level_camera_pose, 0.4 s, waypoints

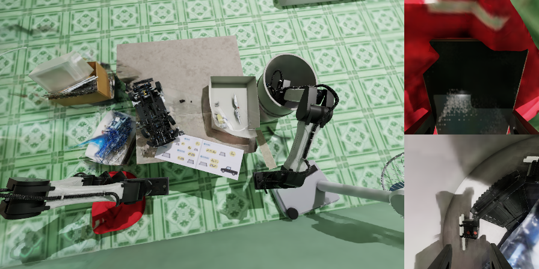R 397 918 403, -33 92 22, 91 25 33, 39. L -521 916 -109, -4 99 -15, -69 8 72, 76. Camera 962, 1 98 20, 100 -1 0
R599729351467592522591525533039 L370729223496599485431508572076

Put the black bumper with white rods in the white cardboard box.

R598733352467592523591524533040 L371731223495599485432508573034
